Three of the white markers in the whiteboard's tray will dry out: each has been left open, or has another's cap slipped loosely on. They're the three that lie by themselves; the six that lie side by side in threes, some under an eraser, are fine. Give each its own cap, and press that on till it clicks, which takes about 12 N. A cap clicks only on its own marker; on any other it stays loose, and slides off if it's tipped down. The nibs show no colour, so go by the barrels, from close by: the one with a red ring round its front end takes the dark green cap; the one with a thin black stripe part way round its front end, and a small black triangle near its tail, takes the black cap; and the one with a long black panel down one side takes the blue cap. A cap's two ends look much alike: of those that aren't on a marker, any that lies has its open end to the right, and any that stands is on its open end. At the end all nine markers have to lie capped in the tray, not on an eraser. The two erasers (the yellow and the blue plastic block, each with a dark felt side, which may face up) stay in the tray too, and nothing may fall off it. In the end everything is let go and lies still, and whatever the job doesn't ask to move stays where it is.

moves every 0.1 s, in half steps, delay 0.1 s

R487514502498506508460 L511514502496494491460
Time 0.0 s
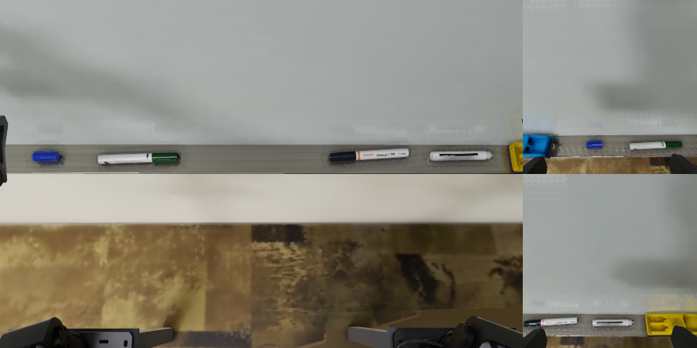C573 R591621301502553585600500497092 L416621306505554584600499495092

R476530505494510518460 L521528503494488483460
R461550507490518529468 L534548506488480472469
R458554508490526536488 L539556509488472465489
R457552510491534539494 L537552512490464462494
R461546512495540541500 L533548515492458458500
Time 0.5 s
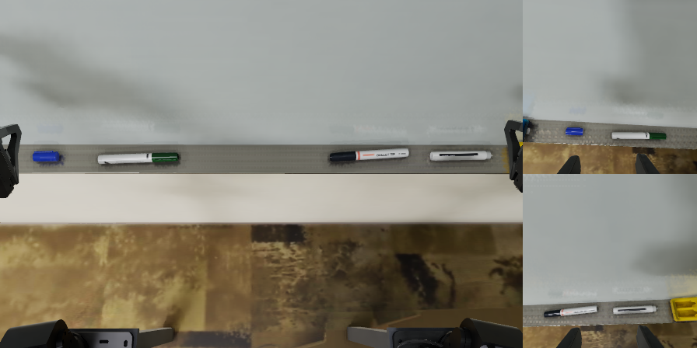C573 R583631301497561579599513494042 L423632306508562578599487501043

R464544514496544539500 L529544517494454459500
R465546517495546541500 L530544520495452458500
R466548519495548541500 L532546521494452459500
R464552523495548541500 L534548522494450459500
R464554523493548540500 L534546522494450459500
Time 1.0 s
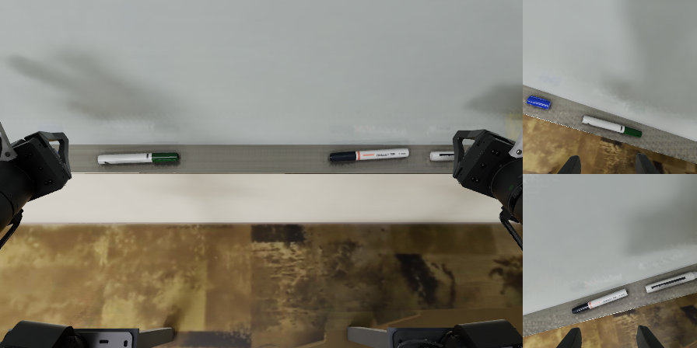C573 R572643302496569573590534473042 L432645307507570571591467524042

R462552522493550540500 L536546521495448460500
R461552523496550539500 L536548521495448460500
R459554522494550538500 L539550520495448460500
R457556521494550538500 L536550521494448462500
R456554523494552538500 L538550522494448462500
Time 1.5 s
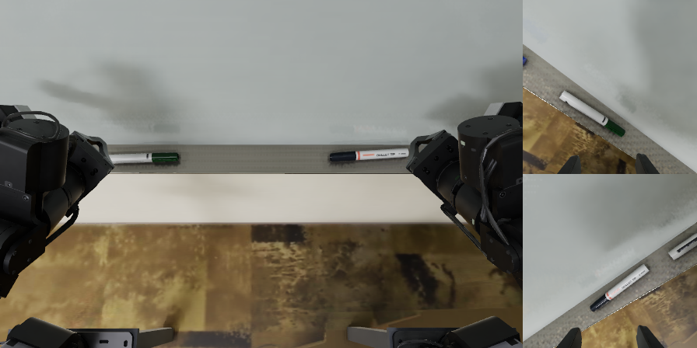C573 R562657304497576565572547449042 L441658308505576565573453549042

R456556520493552535500 L539550520494446462500
R456558520493552535500 L542552520493446464500
R454558519492552534500 L543554518493446464500
R455560518492552534500 L543556518494446466500
R452560518493552533500 L543556518494446466500
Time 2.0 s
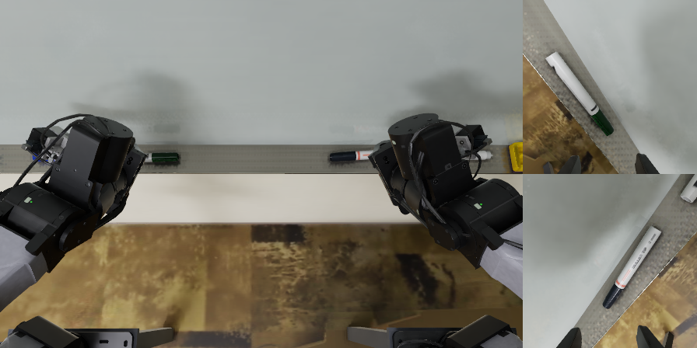C573 R551670306497582558545553428042 L451670310503581559546447571042

R457556519494550531500 L540552519495450469500
R469538517496540523500 L527536518498460476500
R476528521499534518500 L520528521499466481500
R479520525501528514500 L518522524500470484500
R478520526500524512500 L520524525500474488500
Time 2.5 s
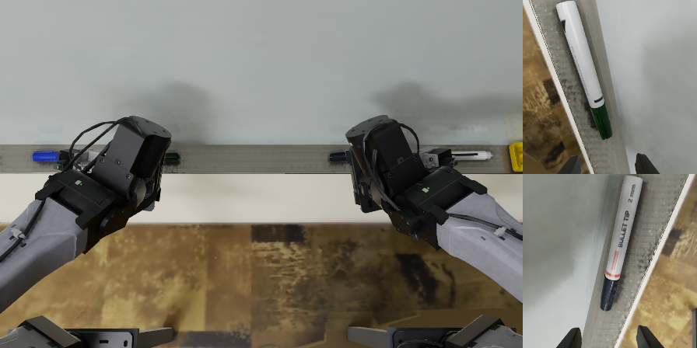C573 R544681308498586551519551416042 L457681312502584554520447582042

R479514527501520510500 L522516526502478489500
R483502525504516509500 L520500525505484491500
R486500524506510506500 L517494526507488492500
R487500522504508505500 L513496526506492494500
R489504523503506502500 L511500525505494496500
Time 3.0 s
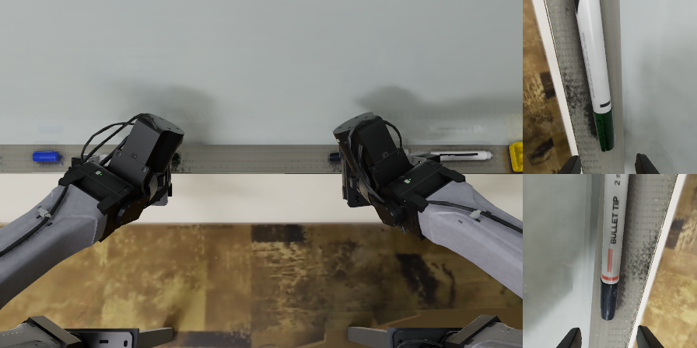C573 R542685310498586550508550414042 L459686314501586552509448585042

R491506523 L509502524504494498500
R491506523 L508502526504494498500
R493502519 L509498524504494498500
R494498518 L507494520504496498500
R495494516 L507492516
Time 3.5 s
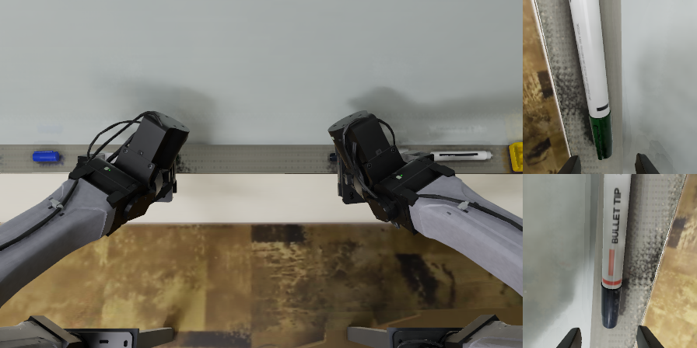C573 R541687312498586550507550414042 L460688316501586552507448585042

R496494514 L505490515
R497494512 L504492514
R497494512 L505492512
R499496509 L501494510
R501498505 L499496506
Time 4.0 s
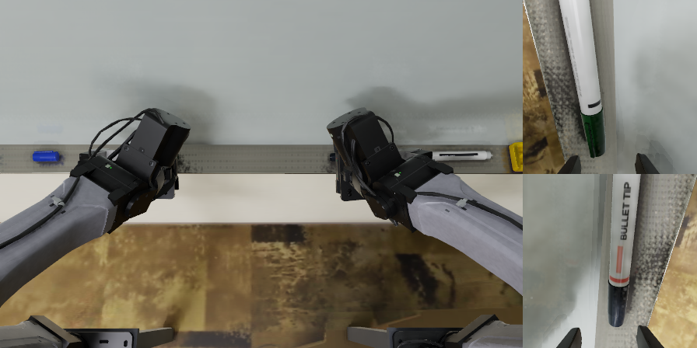C573 R540687313498586551506551414042 L461687317502585553506447585042

R503500502
R503500502
hold
hold
hold
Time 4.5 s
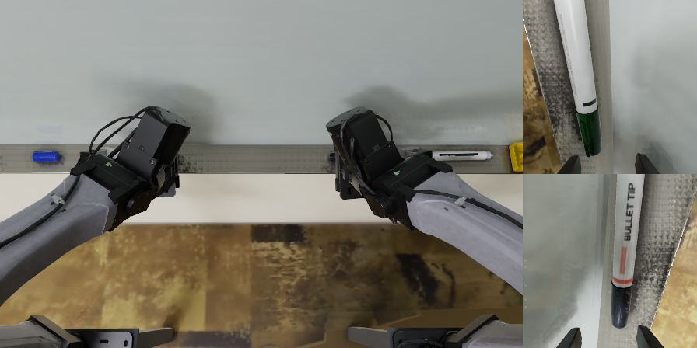C573 R540687314499586552506552415042 L461687318502585553506447585042

hold
hold
R500516500493502500489 L494512494495498501489
R501530503489504503489 L491520492490496501489
R500528500489502503494 L492520490490496501494
R498528499489502503500 L493524492488498500500
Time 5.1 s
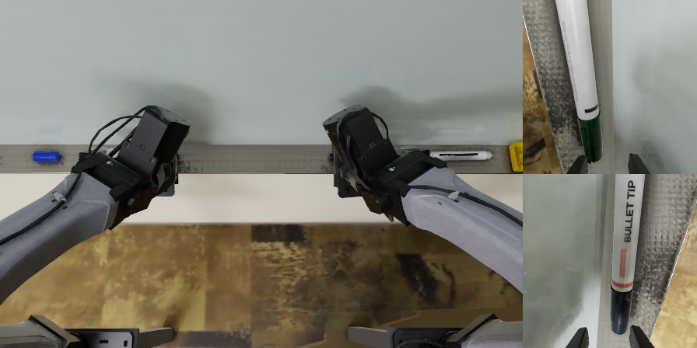C573 R540689314500587550505550413032 L460688318500585552505448585032

R495524501490500506500 L496526491488500500500
R495522501490498506500 L498526492487500499500
R496522500490498506500 L502524492487502499500
R495518501490498506500 L507520492488502497500
R492518502490498506500 L507520492488502497500
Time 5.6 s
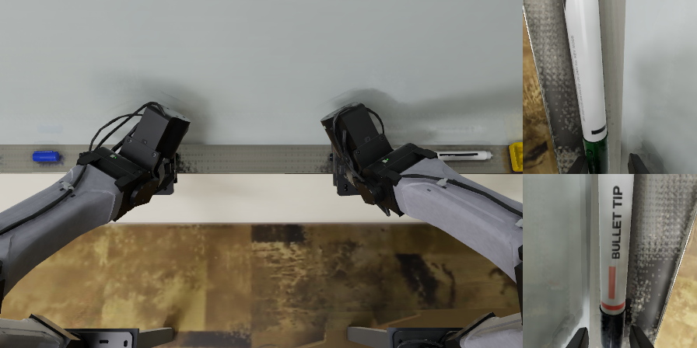C573 R541693315502589546504546411032 L459692319498587549503451587032

R492514498492496507500 L504524489488504497500
R495510493493496505500 L503524490486504496500
R497508489493496505500 L504520489488504497500
R497508489493496505500 L506514490490504497500
R497508489493496505500 L506512485491504499500
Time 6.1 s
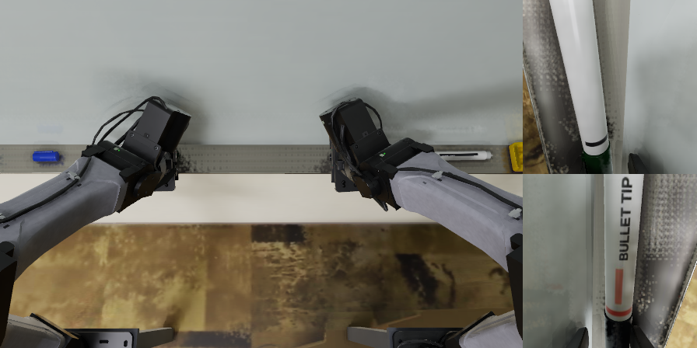C573 R540694317501589545503545411032 L459694320497588547502454588032

R497508489493496505500 L506510482491504499500
R497508489494496503500 L505512484491504499500
R497508489495496501500 L506510482492504498500
R497508489 L505510484492504498500
R499508490 L504510486492504498500
